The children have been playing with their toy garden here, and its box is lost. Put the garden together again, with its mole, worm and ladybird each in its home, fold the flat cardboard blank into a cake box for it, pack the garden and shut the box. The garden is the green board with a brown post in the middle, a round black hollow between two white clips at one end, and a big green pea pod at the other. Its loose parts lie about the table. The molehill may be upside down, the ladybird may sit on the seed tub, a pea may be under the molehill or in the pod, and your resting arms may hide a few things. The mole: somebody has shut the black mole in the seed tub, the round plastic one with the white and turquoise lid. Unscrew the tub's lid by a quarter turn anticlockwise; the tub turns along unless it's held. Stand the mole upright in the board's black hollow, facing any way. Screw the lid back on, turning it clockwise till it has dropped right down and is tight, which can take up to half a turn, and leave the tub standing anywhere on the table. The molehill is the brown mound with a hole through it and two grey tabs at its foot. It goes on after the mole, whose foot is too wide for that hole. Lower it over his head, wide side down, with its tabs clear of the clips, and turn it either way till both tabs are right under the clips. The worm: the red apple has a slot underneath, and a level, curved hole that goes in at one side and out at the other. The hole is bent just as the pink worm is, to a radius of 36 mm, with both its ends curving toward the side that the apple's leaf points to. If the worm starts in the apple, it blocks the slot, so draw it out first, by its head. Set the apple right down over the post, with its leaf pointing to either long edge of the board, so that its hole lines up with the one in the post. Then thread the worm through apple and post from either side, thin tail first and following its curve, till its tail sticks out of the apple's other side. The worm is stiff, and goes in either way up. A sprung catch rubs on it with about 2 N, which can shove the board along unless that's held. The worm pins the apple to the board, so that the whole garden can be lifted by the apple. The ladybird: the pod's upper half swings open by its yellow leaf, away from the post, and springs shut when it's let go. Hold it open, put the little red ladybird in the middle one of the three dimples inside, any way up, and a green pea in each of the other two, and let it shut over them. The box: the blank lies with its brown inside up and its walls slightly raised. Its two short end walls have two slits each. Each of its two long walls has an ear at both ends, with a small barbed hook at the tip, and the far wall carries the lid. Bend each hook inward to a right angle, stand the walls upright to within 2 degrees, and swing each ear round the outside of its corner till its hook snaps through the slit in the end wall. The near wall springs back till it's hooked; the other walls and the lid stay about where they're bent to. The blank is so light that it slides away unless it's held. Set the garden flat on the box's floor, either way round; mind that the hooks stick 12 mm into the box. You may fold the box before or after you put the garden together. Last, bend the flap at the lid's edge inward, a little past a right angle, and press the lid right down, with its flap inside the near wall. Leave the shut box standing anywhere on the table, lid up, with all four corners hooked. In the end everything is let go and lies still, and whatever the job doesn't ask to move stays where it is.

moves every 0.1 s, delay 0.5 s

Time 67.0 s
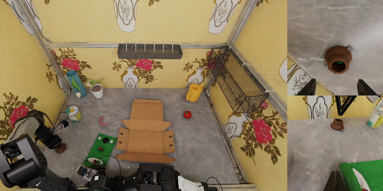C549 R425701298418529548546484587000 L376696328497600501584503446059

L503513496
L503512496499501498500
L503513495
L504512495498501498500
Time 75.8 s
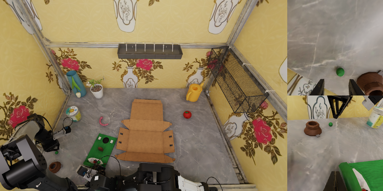C549 R425701298418529548546484587000 L377700324499600500567501426034

L500501505
L500501503
hold
hold
hold
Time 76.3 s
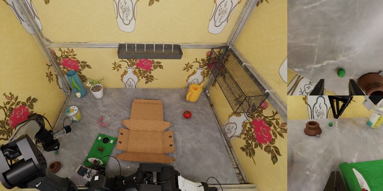C549 R425701298418529548546484587000 L377700325499600500567501426034

hold
L497502498500501501500
L495504495501502501500
L493507488
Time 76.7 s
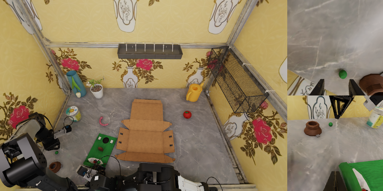C549 R425701298418529548546484587000 L377700326499600500566500425034

L493510480
L496509477
L498504481499499500500
L497502491502500502500
L496505497503500503500
L496510497502500502500
L497513497
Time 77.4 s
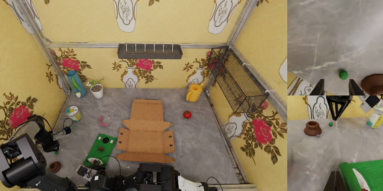C549 R425701298418529548546484587000 L376704322500600499566499425034

L498514495
L501517492
L502515491498499499500
L502513492
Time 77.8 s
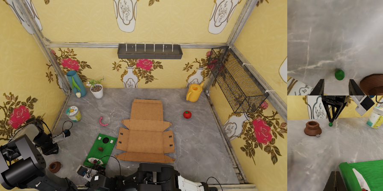C549 R425701298418529548546484587000 L375705322499600500565501424034

L501509493
L501507492
L502506492
L502506491
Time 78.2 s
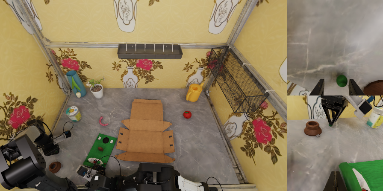C549 R425701298418529548546484587000 L375708322498600501565503424034

L502506491
L502505491497499499500
L501504493498499499475
L500502496499500499475
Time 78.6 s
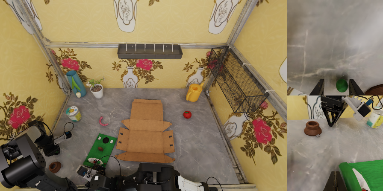C549 R425701298418529548546484587000 L375709322497600502565503424034

L501501496499500499487
L501501497499500499494
L501501497499500499494
L501501497499500500494
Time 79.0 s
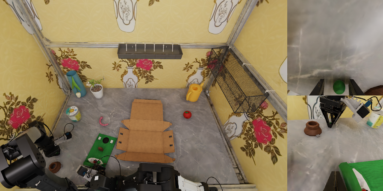C549 R425701298418529548546484587000 L375710321498600501566502425022

L501501498499500500504
L501501497
L501501497
L501501498
L503493495498500499500
L505485493497500497500
L512483496497503497500
L517481500498506498500
L515480510502507500500
L513480514504508501500
L510482514504506501500
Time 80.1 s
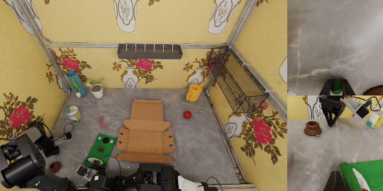C549 R425701298418529548546484587000 L375710320499600499566500425016

L508483513504506501500
L508483514505505501500
L507483515505505501500
L505484515505504501500
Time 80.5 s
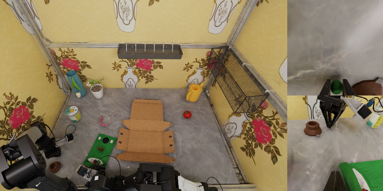C549 R425701298418529548546484587000 L381708317502600494562494422016

L504485514505504501500
L504485515506504501500
L503485514506503501500
L502486514506502501500
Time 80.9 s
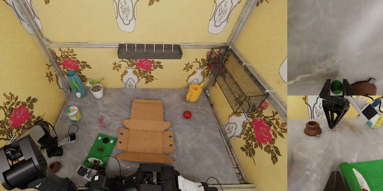C549 R425701298418529548546484587000 L383707318503600493559493420016

L501486513506502501500
L500487513506502501500
L501487513506502501500
L501487513506502501500
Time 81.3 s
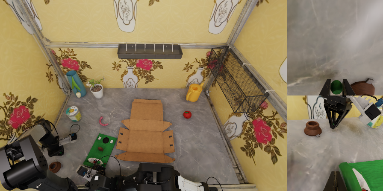C549 R425701298418529548546484587000 L385707318503600493557492418016

L501488512505501501500
L501492509504501500500
L501497504
hold
hold
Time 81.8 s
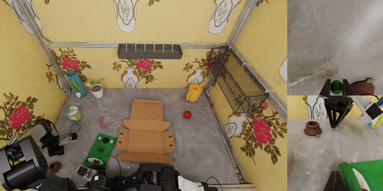C549 R425701298418529548546484587000 L385705319502600495556495418016

hold
L513498499498504498500
L527496497497509496500
L540493496496514495500
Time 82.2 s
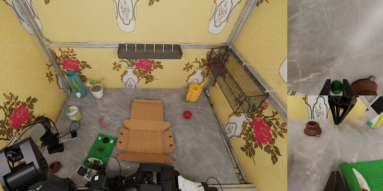C549 R425701298418529548546484587000 L385703322502600498556497417016

L545492494496517495500
L540494491495515495500
L540496486494515495500
L541497482493515495500
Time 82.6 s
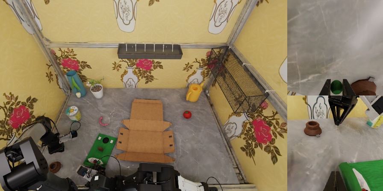C549 R425701298418529548546484587000 L388703322503600497552496415016

L538497482494515496500
L538496479493516496500
L538496476493517496500
L534498476493515497500
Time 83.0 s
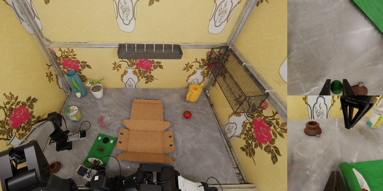C549 R425701298418529548546484587000 L401699323506600495536494407016

L533497473492515497500
L530497472492515497500
L528497471492515497500
L523505475494512498500
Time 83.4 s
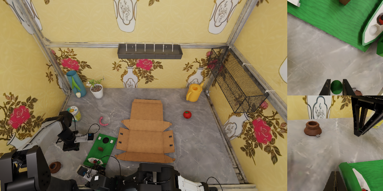C549 R425701298418529548546484587000 L414697321507599491517490402016

L517510479495510499500
L511513484496507499500
L506514491497504500500
L503514496
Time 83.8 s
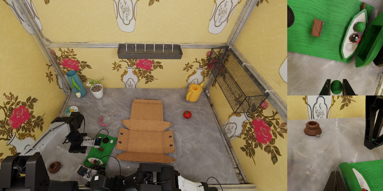C549 R425701298418529548546484587000 L425694315508599486498487401016

L502515497
L501514497
L500514496
L500514496
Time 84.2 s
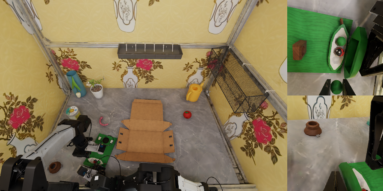C549 R425701298418529548546484587000 L429696311508598482489483402016

L500513496
L500512495
L500512495497500500500
L500511494496500500500
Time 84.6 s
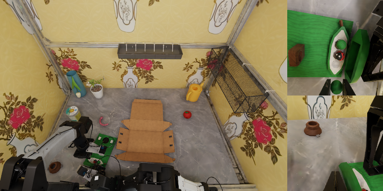C549 R425701298418529548546484587000 L430698311508598483488484402016

L500510494496500500500
L500509494496500500500
L499508494497500500500
L499508494496500501500
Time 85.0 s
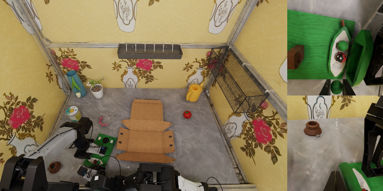C549 R425701298418529548546484587000 L430700310508598484488485402016

L499508494496500501500
L499506496
L499504497
hold
